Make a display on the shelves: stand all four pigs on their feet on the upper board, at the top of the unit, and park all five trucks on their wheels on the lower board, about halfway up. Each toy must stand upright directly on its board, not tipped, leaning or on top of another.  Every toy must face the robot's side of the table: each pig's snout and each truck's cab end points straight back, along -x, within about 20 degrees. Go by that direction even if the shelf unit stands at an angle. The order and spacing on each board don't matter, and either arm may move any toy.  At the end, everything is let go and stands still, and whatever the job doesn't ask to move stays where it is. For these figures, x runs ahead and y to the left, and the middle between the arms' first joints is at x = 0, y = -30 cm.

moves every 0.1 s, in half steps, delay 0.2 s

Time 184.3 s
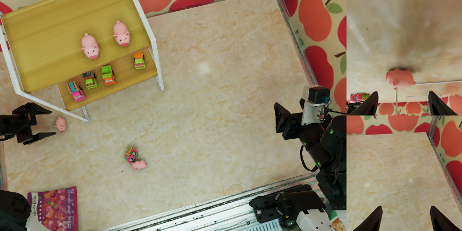C580 R578648287489558581599501512070 L396682277544588519475492597071

L484458518557566583500
L480458532564568589500
L477464537566568590500
L474466538565568591500
L471460544567568592500
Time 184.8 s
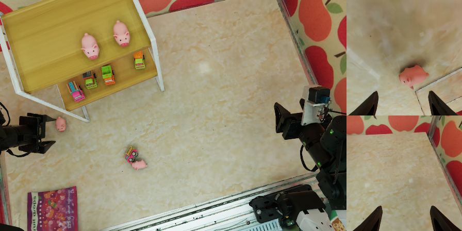C580 R578648287489558581599501512070 L400681270519594528517469593071

L474450547569568594500
L476442549571568595500
L479434550573568596500
L480430548573568596500
L479426544573566596500
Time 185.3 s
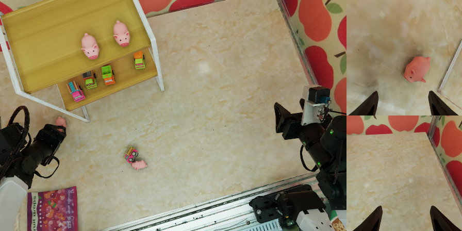C580 R578648287489558581599501512070 L402684266496586552566463566071

L484432535568560590500
L490438526563556585500
L488436526555546570500
L485436529548538557500
L486438534541528545500
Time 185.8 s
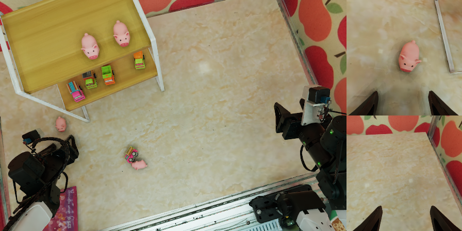C580 R578648287489558581599501512070 L404688262488568573594483531071

L490452526532522534500
L493458523524516526500
L491458523522510519500
L491460523518508516500
L492464521517506513500
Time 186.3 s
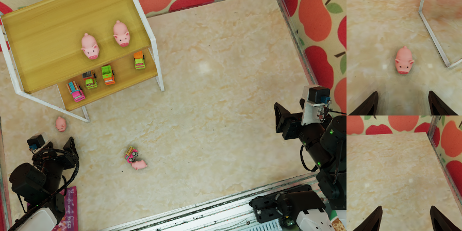C580 R578648287489558581599501512070 L404686263488559580598494519071

L493466519515506513500
L493468519515504513500
L493470517514504510500
L494476513512502508500
L497484510507502504500
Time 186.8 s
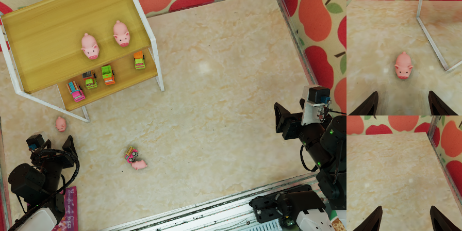C580 R578648287489558581599501512070 L403683265488555583598496517071

L497490503
L500498500
hold
hold
hold
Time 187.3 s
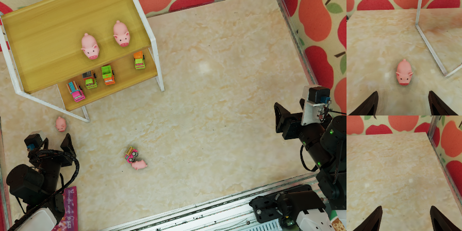C580 R578648287489558581599501512070 L403681266487551585599498516071

L497508526502498501495
L493518552502496501495
L492524564502496501492
L489518568504494501492
L487508552506494502492
L486506542504494501492
L489504530502494501495
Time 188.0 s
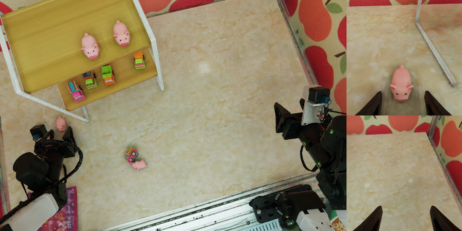C580 R578648287489558581599501512070 L402686274488552584599498515059

L492504527
L496502520
L496500513
L497498510
L497498510
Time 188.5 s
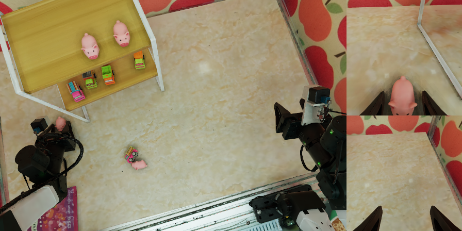C580 R578648287489558581599501512070 L401688278487552585599499516053

L497498510
L497496510
L497498510
L496498505
hold
hold
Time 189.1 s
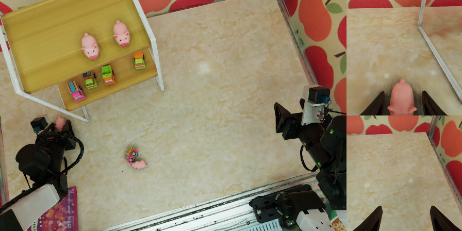C580 R578648287489558581599501512070 L401688279486551585599498517053

hold
hold
L502502501500502500495
L500502500500502500495
L500500500500500500492
L500498500500500500492
